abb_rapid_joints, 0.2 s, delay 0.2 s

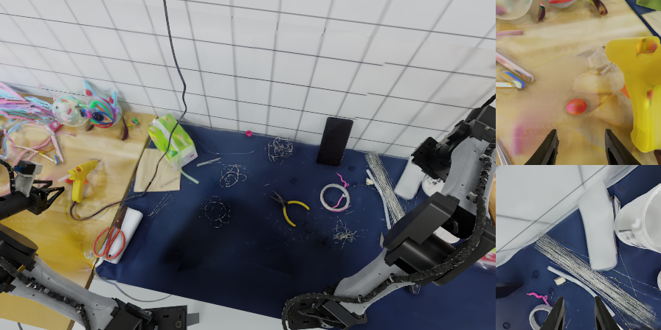R joints -44 112 100 -61 -7 7, 332 -526 151, 30 -13 -94, -74 -65 -15, 30. L joints 52 138 105 -50 51 78, 395 528 41, 66 -41 -63, -51 -86 3, 46. Camera 24 -33 819, 46 -4 -89, -8 -100 0
T_ROB_R: MoveAbsJ [-44.4,111.8,100.3,-60.5,-6.8,6.8], vmax, fine, tool0;
T_ROB_R: g_MoveTo 29.6;
T_ROB_L: MoveAbsJ [52.1,137.6,105.1,-50.0,50.5,78.3], vmax, fine, tool0;
T_ROB_L: g_MoveTo 46.4;

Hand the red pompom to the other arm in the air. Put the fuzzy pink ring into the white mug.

T_ROB_R: MoveAbsJ [-35.1,102.2,87.3,-48.9,-2.7,11.4], vmax, fine, tool0;
T_ROB_R: g_MoveTo 34.4;
T_ROB_L: MoveAbsJ [52.1,137.7,105.3,-49.4,49.2,78.7], vmax, fine, tool0;
T_ROB_L: g_MoveTo 46.7;
